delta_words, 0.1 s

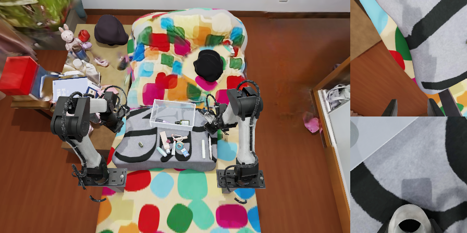R 188 1110 519, -33 89 33, 72 1 69, 39. L -316 999 451, 0 100 -1, 81 0 -58, 31. Camera 1132, 0 88 47, 100 1 0

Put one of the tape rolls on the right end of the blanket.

R left 1 up 2 away 1 tipaway 0 open 16 L right 0 tipaway 0 open 7
